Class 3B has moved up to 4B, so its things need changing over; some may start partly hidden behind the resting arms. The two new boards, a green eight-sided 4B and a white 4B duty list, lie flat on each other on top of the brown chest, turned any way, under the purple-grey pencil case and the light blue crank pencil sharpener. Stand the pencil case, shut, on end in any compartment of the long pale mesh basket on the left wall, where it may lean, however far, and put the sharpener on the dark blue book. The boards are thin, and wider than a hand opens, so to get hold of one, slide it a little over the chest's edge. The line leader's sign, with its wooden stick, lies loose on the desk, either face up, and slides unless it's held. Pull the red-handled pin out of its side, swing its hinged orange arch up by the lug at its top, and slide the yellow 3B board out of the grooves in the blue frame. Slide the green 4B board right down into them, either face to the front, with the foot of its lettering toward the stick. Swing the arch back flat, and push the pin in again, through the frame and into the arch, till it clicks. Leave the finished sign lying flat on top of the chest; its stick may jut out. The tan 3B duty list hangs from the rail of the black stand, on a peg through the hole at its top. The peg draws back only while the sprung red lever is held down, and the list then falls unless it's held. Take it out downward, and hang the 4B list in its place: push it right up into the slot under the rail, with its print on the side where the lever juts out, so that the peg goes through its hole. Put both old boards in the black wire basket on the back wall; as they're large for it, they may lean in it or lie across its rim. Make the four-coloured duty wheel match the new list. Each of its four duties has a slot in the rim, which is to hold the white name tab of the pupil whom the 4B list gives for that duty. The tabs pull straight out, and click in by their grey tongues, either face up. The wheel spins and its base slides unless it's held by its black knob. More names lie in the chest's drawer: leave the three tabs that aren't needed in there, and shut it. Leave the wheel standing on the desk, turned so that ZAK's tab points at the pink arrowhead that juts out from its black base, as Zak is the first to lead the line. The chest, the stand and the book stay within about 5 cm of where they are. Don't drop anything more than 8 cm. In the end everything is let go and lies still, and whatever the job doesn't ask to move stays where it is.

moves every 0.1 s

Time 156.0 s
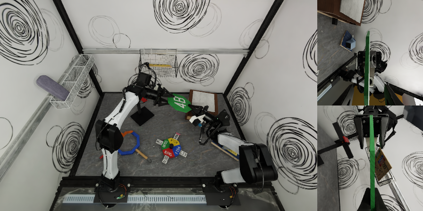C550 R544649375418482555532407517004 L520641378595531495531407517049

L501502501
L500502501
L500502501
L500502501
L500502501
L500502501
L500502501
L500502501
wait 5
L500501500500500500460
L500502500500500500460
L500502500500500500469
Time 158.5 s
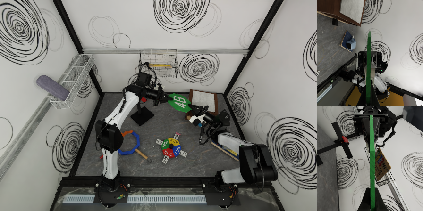C550 R544649375418482555532407517004 L520641378595531495532407516004

hold
hold
hold
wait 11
R500501500500500499540
R500501500500500500540
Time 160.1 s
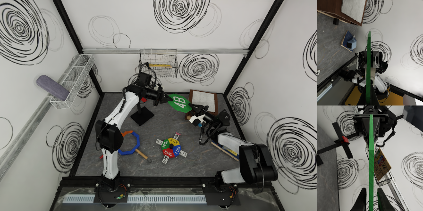C550 R544649375418482555532407517029 L520641378594532495533407517004

R500501500500500500529
L501497502
L501496502
L501496502
L501495502
L501495502
R510503492500499500500 L501495501
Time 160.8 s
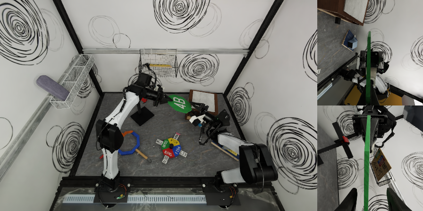C550 R544649375418482554531407517045 L520642378594533494534408519004

R519505485500498499500 L501495501
R529508479499499500500 L501495501
R531508475 L501495501502500498497
R519506480 L485489491512505496497
R507503486499497501500 L469483480522509494497
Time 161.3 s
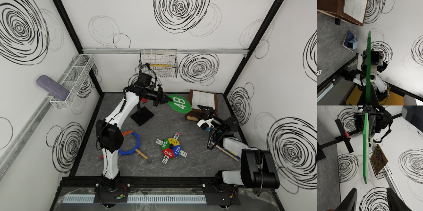C550 R555651370419482556531406515045 L519643378594533494534407515004

R480516494486500505500 L457477468527511493497
R461531499473504509500 L449465459530510491497
R446545497463505509500 L450457454530509491497
R448554500458507507500 L454457452528507491497
R453560500456510503500 L470470464519506493497
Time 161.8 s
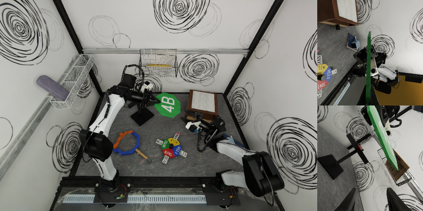C550 R534659365417492555536416542045 L500634368596529499529406483004

R454562497455510499500 L485483476510505495497
R454562493456511496500 L497492486504505496497
R454560491457511494500 L499495490501504496497
R454556489458512493500 L500494491501503496497
R455555486459513492500 L500494492500503496497
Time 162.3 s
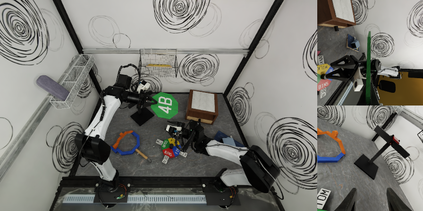C550 R510678357419524553533444576045 L498633365596528499527407477004

R456553482461515492500 L500494492500503496497
R457551478462517492500 L500492492501502496497
R458549474464519492500 L500492492501503496497
R458547473465521493500 L500492492501503497497
R459547470467524494500 L499491492501502496497
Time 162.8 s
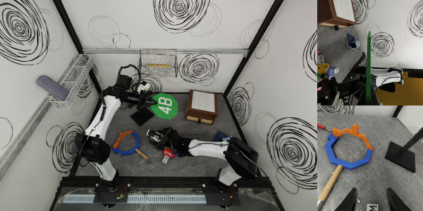C550 R488694344428553545539477589045 L498633365596529498527407477004

R461548468467526494500 L500491492501502496497
R460546466472525495500 L500490493501502496497
R459543466477523495500 L500490492501502496497
R476531479485518497500 L500490492501502496497
R494520492491514497500 L500490492501502496497
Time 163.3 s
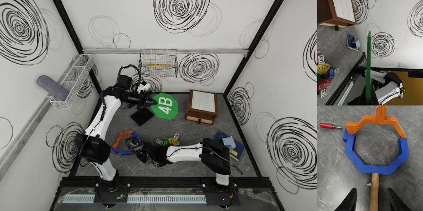C550 R469707329440569540555500584045 L498633365596529498527407477004

R507511502496510498500 L500490492501502496497
R507506508498508498500 L499490492501502496497
R504504507499505499500 L499490492500502496497
R503504506500504499500 L499490492500502497497
R503503506500504499500 L500491492501502497497
